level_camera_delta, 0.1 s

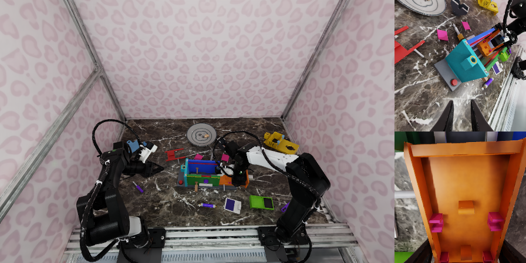R 199 834 402, 0 100 2, 7 -1 100, 71. L -175 707 390, 77 58 26, 60 -55 -57, 23. Camera 874, 0 75 66, 100 0 0

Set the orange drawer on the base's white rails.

R482504503499502499460 L500500500500500500501
